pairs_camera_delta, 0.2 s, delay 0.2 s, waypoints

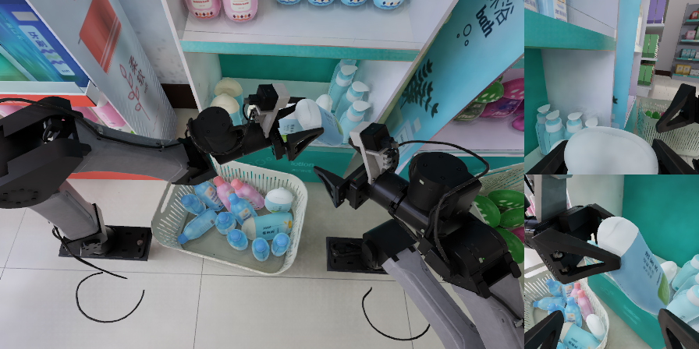R 141 -33 531, -59 -53 61, 78 -58 25, 91. L 90 -112 548, 94 -35 2, 33 84 -43, 74. Camera 905, 0 -39 -92

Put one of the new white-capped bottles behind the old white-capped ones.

R: position x=+0 y=+0 z=+0 rotation rx=-0.4 ry=+0.2 rz=+0.3 grip=+1 | L: position x=+0 y=+0 z=-10 rotation rx=+2.9 ry=+2.9 rz=-0.7 grip=-40
